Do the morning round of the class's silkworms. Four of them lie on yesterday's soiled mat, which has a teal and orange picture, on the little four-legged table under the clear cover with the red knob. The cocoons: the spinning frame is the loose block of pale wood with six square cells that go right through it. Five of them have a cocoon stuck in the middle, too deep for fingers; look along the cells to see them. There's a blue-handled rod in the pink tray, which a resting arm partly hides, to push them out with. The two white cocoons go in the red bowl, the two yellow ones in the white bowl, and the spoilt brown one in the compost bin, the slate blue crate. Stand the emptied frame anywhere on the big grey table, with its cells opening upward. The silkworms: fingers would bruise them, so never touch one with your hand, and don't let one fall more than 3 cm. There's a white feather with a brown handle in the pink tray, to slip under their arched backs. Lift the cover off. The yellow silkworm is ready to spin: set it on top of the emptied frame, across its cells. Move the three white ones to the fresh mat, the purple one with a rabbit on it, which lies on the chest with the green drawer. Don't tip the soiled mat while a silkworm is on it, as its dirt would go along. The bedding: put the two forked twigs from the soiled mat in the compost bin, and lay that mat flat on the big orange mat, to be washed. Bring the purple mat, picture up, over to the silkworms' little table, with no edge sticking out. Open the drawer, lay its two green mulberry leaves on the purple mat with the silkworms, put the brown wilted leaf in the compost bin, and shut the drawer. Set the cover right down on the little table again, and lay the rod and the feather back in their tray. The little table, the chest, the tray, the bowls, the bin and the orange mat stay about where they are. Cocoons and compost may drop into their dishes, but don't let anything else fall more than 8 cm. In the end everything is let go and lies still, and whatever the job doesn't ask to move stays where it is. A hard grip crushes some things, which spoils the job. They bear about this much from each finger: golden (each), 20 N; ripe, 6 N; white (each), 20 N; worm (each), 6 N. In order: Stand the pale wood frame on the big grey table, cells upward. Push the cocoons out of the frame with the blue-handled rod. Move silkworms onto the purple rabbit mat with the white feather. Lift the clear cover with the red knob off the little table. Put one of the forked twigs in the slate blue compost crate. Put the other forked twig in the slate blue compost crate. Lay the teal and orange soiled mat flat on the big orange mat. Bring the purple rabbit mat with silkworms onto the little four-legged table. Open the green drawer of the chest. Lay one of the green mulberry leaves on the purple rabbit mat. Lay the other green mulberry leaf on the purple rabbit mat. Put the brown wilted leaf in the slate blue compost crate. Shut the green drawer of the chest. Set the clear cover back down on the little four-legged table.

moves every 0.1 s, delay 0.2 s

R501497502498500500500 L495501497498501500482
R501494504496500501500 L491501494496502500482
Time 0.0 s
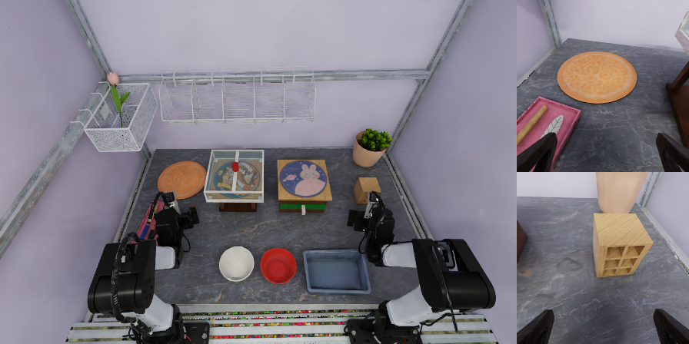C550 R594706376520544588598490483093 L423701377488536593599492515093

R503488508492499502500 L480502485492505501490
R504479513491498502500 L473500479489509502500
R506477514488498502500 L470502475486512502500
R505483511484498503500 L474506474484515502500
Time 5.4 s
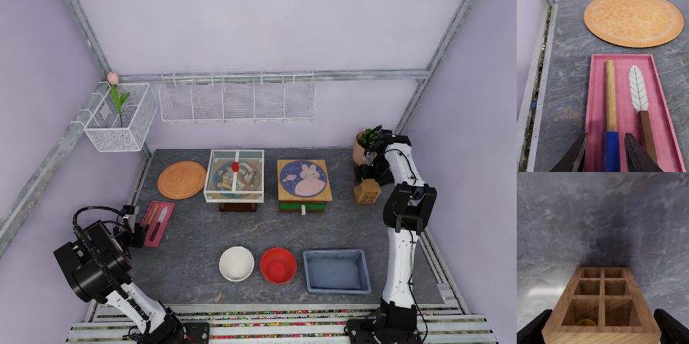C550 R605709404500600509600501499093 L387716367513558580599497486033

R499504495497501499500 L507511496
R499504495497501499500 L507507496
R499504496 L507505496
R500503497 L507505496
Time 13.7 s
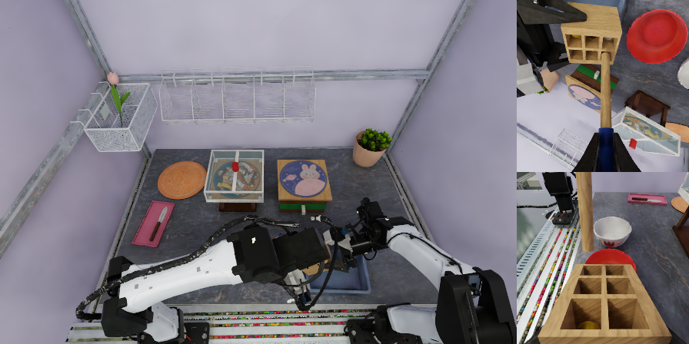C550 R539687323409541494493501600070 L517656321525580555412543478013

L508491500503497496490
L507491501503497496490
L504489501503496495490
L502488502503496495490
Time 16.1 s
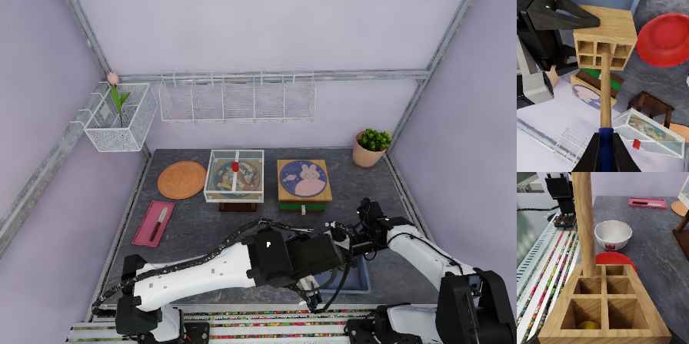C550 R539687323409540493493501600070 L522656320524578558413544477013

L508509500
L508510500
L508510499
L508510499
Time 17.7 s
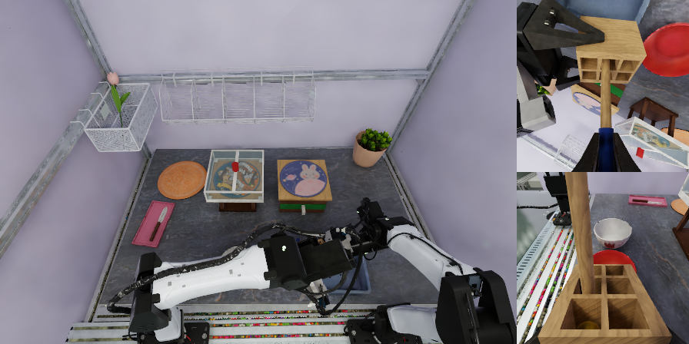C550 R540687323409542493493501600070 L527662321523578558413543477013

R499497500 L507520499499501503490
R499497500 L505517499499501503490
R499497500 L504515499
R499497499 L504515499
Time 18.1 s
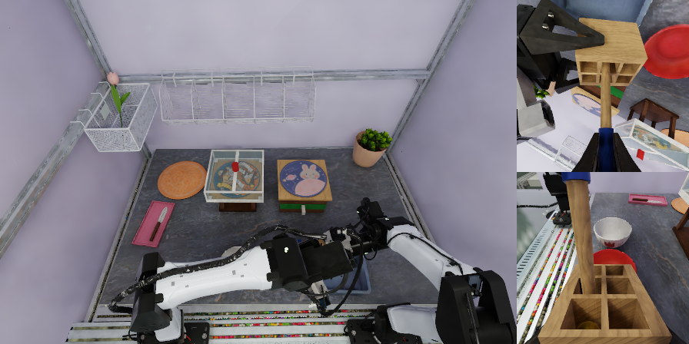C550 R540687323410542494493501600070 L528663321523578558413543477013

R499497499 L504515499
R499497499 L504513499
L501507499
hold
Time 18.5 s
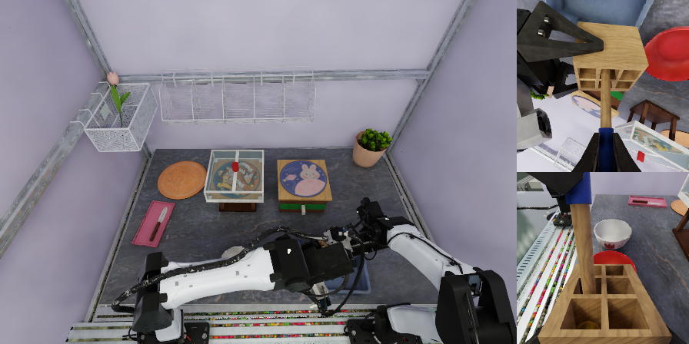C550 R539686323409540493493501600070 L529667321522579558412541477013

R501503500 L498498498
R501503500 L498498499
R501503500 L498498499
R501503500 L498498499
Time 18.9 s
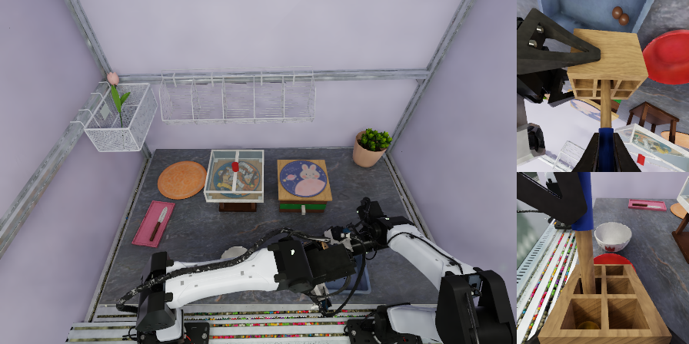C550 R539686323408539493493501600070 L530668321521579558412541477013

R501503500 L498498499
R501503500 L498498499
R501503500 L498498500
R501503500 L498498500
R501503500 L498498500
R500502500 L498497500
L498497500
L499497500
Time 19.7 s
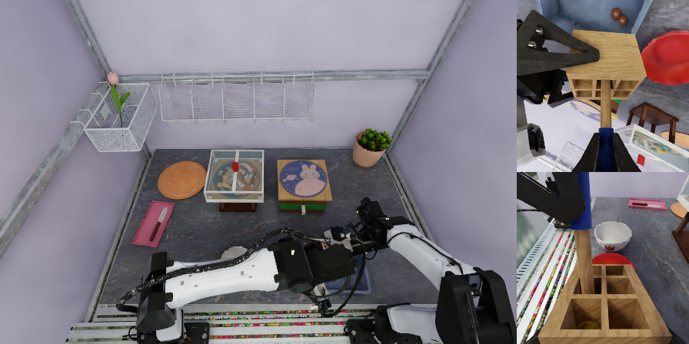C550 R539686323409540493493501600070 L529668321521579557411540477013

L500498500
hold
hold
hold
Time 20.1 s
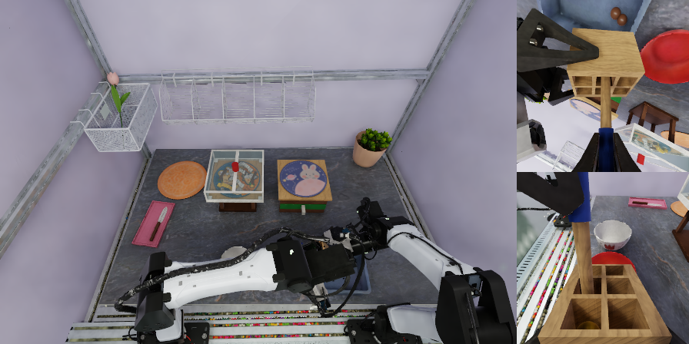C550 R539686323409541493493500600070 L529667320521579557411540477013

L498495500
L495490500
L490480500
L486471500
L482467499500500496490
L479467499501499494490
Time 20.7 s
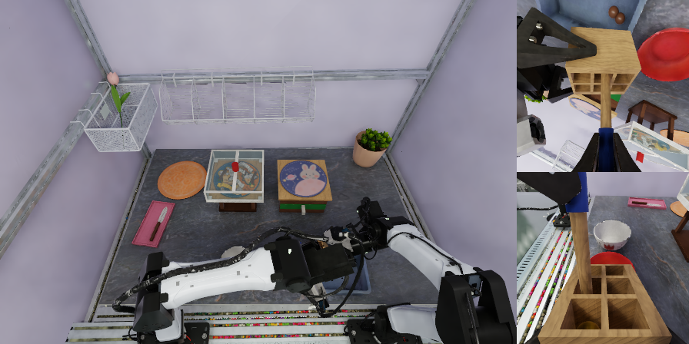C550 R539686323409540494493501600070 L527664320521579557411540477013

L482475499501499495490
L486483500501499496490
R499498499 L491491501
R497496500 L494496502
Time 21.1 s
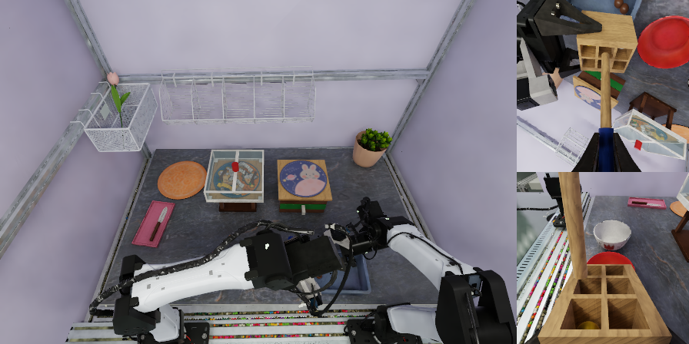C550 R539686323409540494493501600070 L521654319527577558414547478013

R492494500 L490498503
R488493501501500501490 L487497504500500501490
R484493503 L481498505
R482495505502501502490 L477500506501500501490
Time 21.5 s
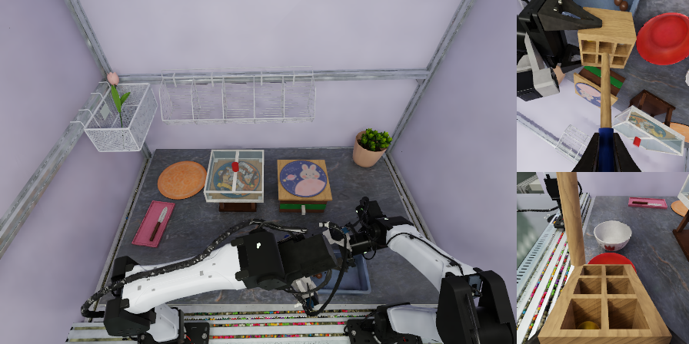C550 R537685323409540493493501600070 L519652319528577558414547479013

R481497507 L476504506
R480497508502502502490 L478505506501501501490
R480497510502502502490 L480505506
R480497511503502503490 L482505506
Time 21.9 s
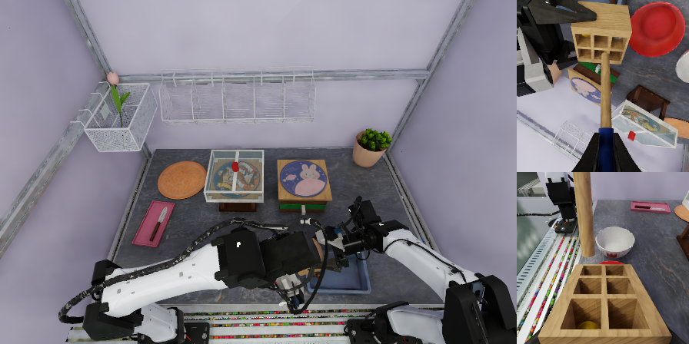C550 R532685322408539491492503600070 L510652320527577558414546479013

R480497512503502503490 L483505506501501499490
R479499512504502503490 L484506507
R478500512503502502490 L484506507501501499490
R478502512504502502490 L484507507
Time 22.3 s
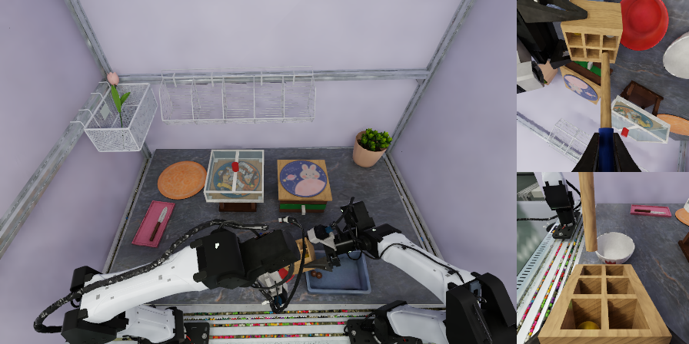C550 R526685323408537491492503600070 L502653320527576559413545480013

R479502513504502502490 L485508506501502499490
R481502513504502503490 L487508506
R484500513505502503490 L492506505
R486500511505502503490 L495506505
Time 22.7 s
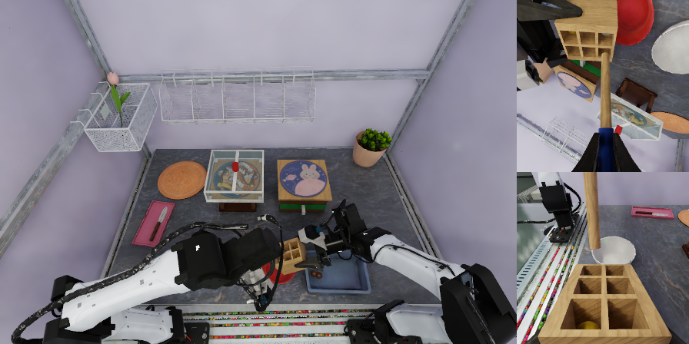C550 R520687324407536490491504600070 L495655321527576559413545482013

R488499510506502502490 L498506505
R489500509505502502490 L497507505
R490501509505502502490 L498506505501500499490
R491502509505502502490 L499506505
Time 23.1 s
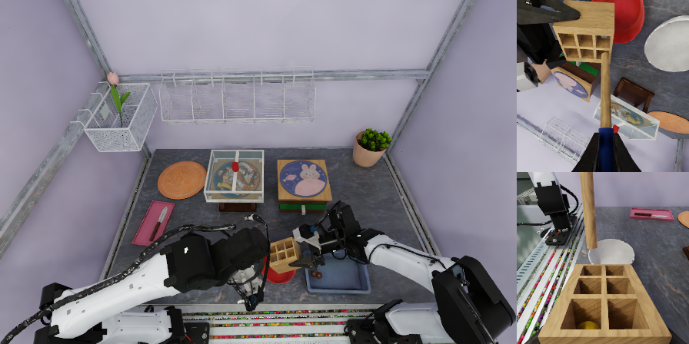C550 R517688325407535491492504600070 L491657322528576559412545483013

R491503509505502502490 L500507505
R493502508505501502490 L501506505
R494500508505501502490 L503504505
R495498507505501502490 L504502505
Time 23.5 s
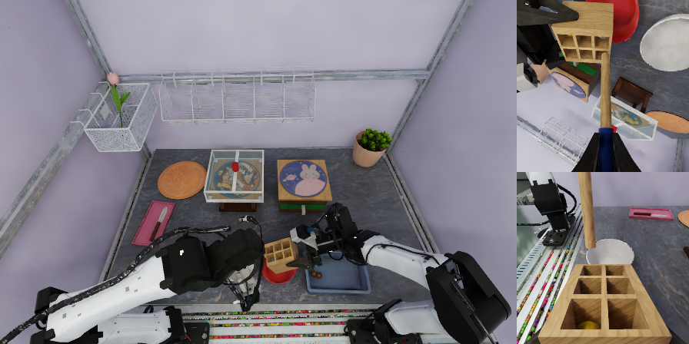C550 R515690326407535491492504600070 L489659322528576559412545483013

R496497506505501502490 L505501504
R496497506505501501490 L504501504
R497497506505501501490 L504501504
R497497506505501501490 L504501504
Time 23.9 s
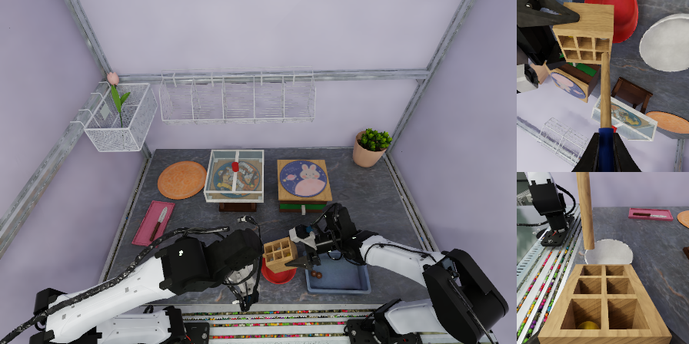C550 R515690326407535492492504600070 L490659322528576559412545484013

R497497505505501501490 L503502502
R498498504504501501490 L502502501
R499499502 L501503501
L501502501
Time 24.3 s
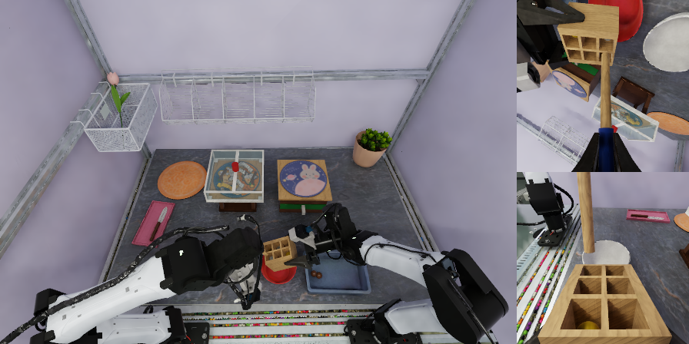C550 R514689327406534494493500600070 L490659323529575559413547483013

hold
hold
hold
hold
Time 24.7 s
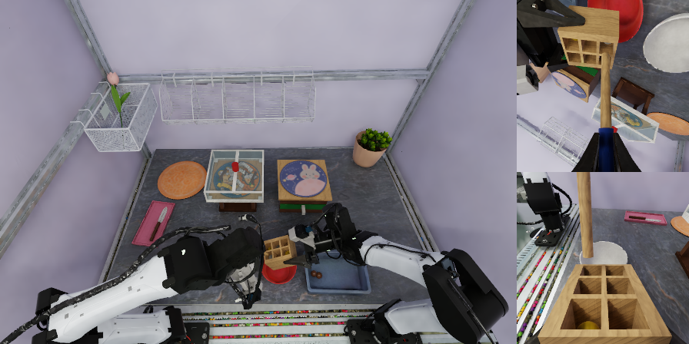C550 R514690327406534494494499600070 L491660323529575559413546483013

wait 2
L501502501
L503504502499500502490
L504506503499500503490
L506507503499500503490
L505504502
L505502502499500502490
L505503502
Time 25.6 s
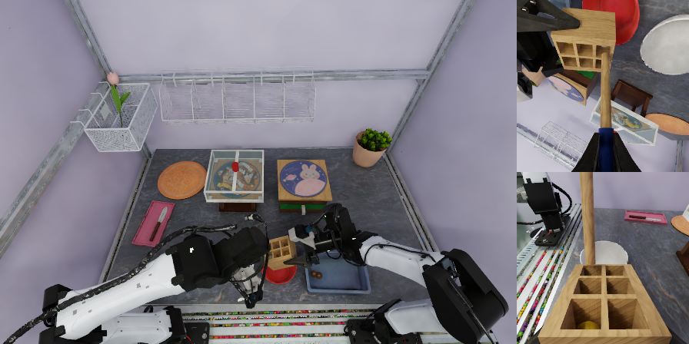C550 R514690327406534494494499600070 L492662324526577558411543482013

L505503501499500502490
L505501501500500501490
L506501501500500501490
L506500501
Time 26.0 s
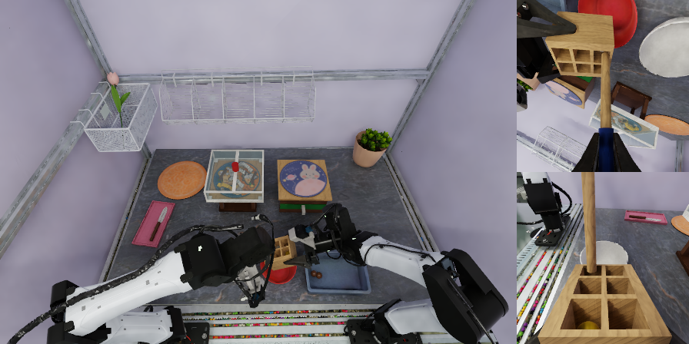C550 R514690327406534494494499600070 L493665324523579557410540482013

L506501501
L505501500500500500490
L504501500
L505503500
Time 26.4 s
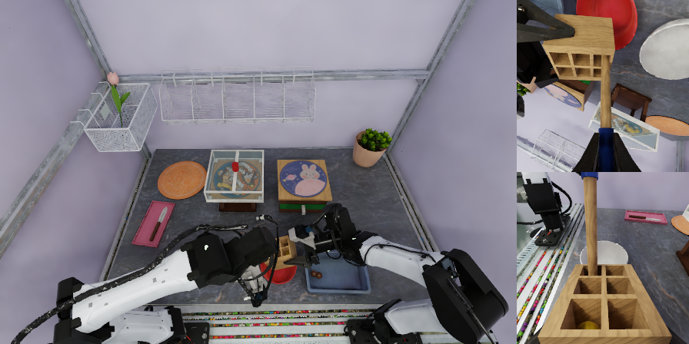C550 R514690327406534494494499600070 L494666325522580557409538481013

L505505500
L505506499
L504508499
L505508499
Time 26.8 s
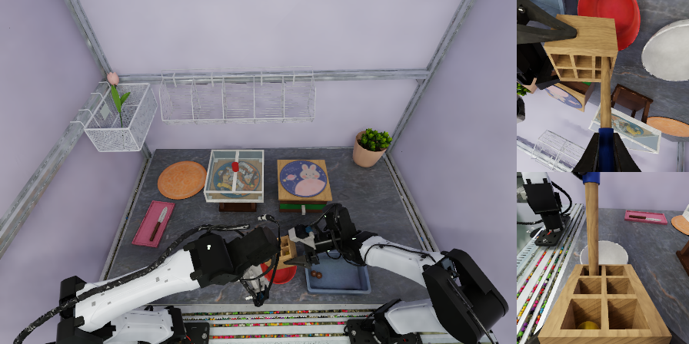C550 R514690327406534495494499600070 L495668325522579557410538481013

R499498500 L505508500
R499497500 L505508500
R498496500 L506509499
R498495500 L506509499
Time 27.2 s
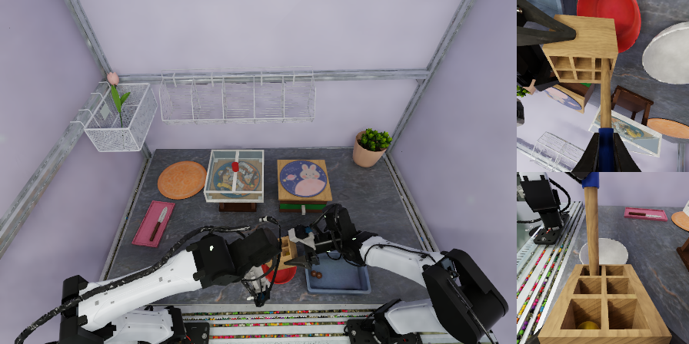C550 R515691327407536495495500600070 L496669326522579557410539482013

R498495500 L506509499
R498496500 L505508499
R499497501 L504506499
L503503499
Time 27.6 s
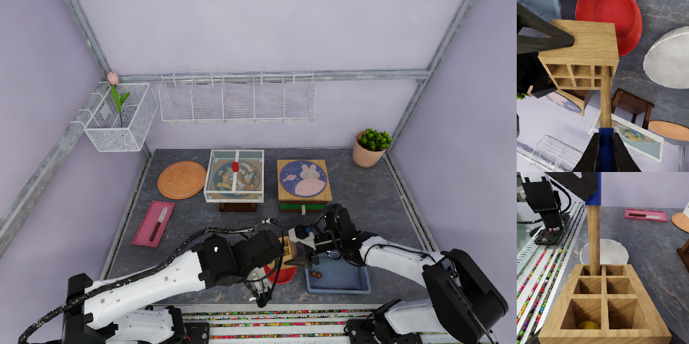C550 R514690327406534494494499600070 L497672326522580556409538482013

L503500499
L502500498
L502500498
hold
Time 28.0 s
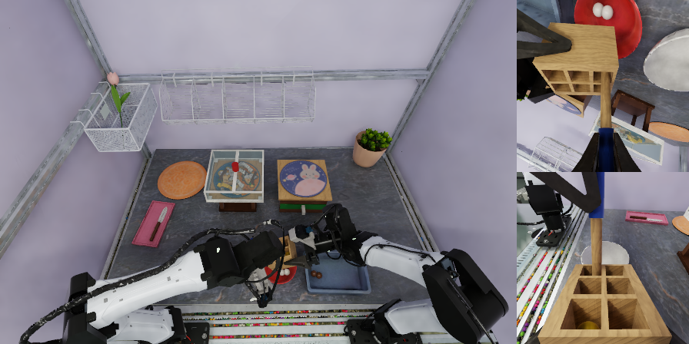C550 R514690327406534494493499600070 L498673326522580556409538482013

hold
hold
hold
hold
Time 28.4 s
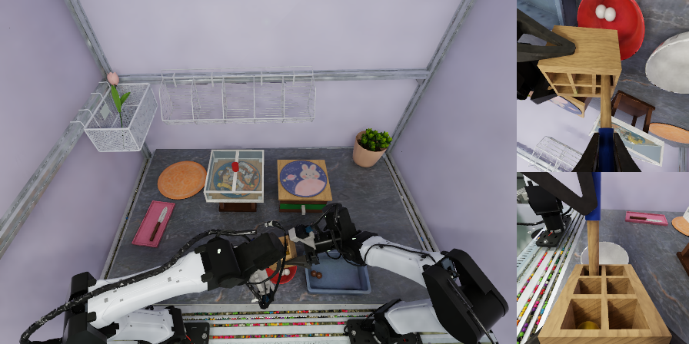C550 R514689327406534494493499600070 L498673325522579557410539481013

hold
hold
hold
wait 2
L497494500
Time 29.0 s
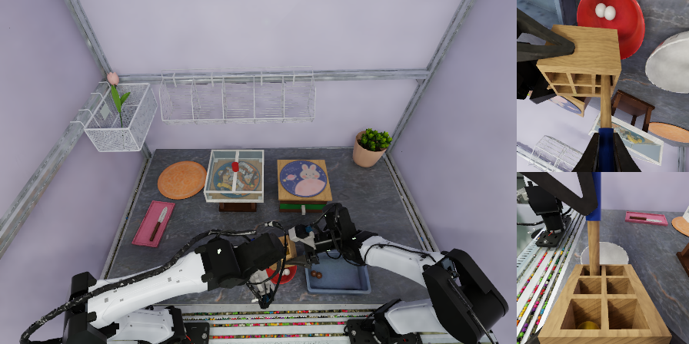C550 R514689327406534494493499600070 L498673325522579557410539481013

L494488500
L489478499
L486468498
L482462496502501495490
L478464495503501493490
